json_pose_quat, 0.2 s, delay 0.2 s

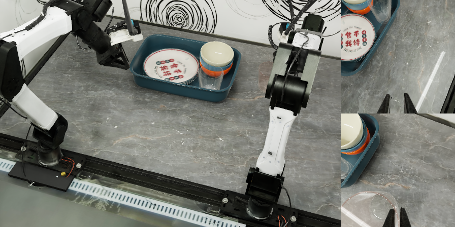R 436 -274 159, 51 33 -79, 47 -88 -6, 6. L 236 158 220, 29 -52 -80, -88 -48 0, 18. Camera -765 -302 1089, 68 22 -70, 31 -95 0
{"right": {"position": [0.436, -0.274, 0.159], "rotation": [0.104, -0.921, -0.222, -0.304], "gripper": 0.006}, "left": {"position": [0.236, 0.158, 0.220], "rotation": [0.161, 0.816, -0.484, 0.271], "gripper": 0.018}}

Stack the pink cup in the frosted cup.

{"right": {"position": [0.426, -0.210, 0.204], "rotation": [0.109, -0.929, -0.207, -0.288], "gripper": 0.001}, "left": {"rotation": [0.161, 0.817, -0.484, 0.271]}}
